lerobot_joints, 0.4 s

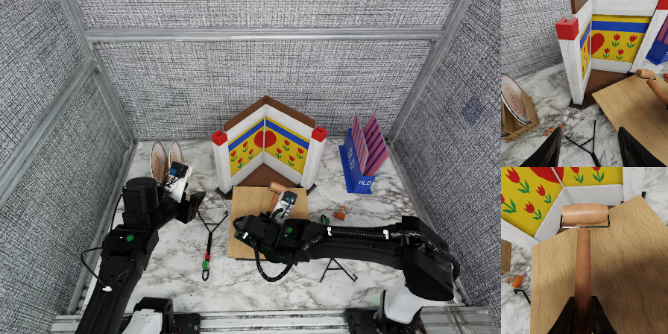R joints 68 98 69 -34 48 83, 261 3 155, 81 -1 -59, -28 -89 -37, 18. L joints -5 47 44 -24 22 11, 284 216 266, 79 -45 -42, -50 -87 -1, 56. Camera -151 66 873, 65 -1 -76, -2 -100 0
{"right_j1.pos": 68.1, "right_j2.pos": 98.1, "right_j3.pos": 68.7, "right_j4.pos": -34.3, "right_j5.pos": 48.4, "right_j6.pos": 83.3, "right_grip.pos": 19, "left_j1.pos": -5.0, "left_j2.pos": 46.9, "left_j3.pos": 44.1, "left_j4.pos": -24.4, "left_j5.pos": 22.1, "left_j6.pos": 11.0, "left_grip.pos": 59}

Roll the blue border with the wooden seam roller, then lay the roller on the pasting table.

{"right_j1.pos": 72.1, "right_j2.pos": 110.9, "right_j3.pos": 84.2, "right_j4.pos": -62.5, "right_j5.pos": 50.6, "right_j6.pos": 88.2, "right_grip.pos": 4, "left_j1.pos": -5.0, "left_j2.pos": 46.9, "left_j3.pos": 44.1, "left_j4.pos": -24.4, "left_j5.pos": 22.1, "left_j6.pos": 11.0, "left_grip.pos": 59}
